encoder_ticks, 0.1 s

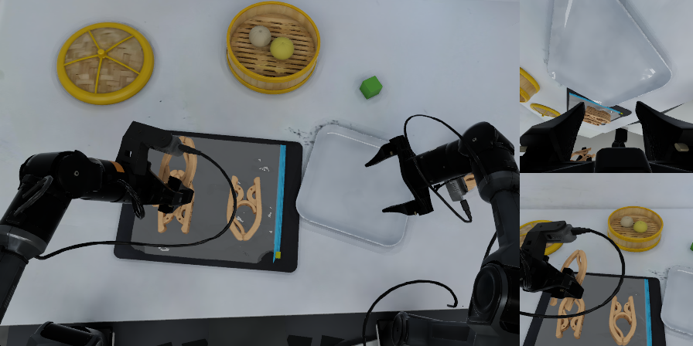R joints -14 87 -58 30 71 45, 270 -256 98, 1 51 -86, -93 -31 -19, 85. L joints -18 71 -58 -28 62 17, 242 130 180, 18 -50 -85, 43 81 -39, 63. Camera 3 26 901, 34 -6 -94, -3 -100 5
1886,3034,1388,2386,2853,2562,85,1848,2860,1389,1725,2751,2242,63

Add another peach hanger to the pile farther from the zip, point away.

1842,3061,1349,2307,2847,2494,86,1805,2894,1367,1819,2749,2118,57
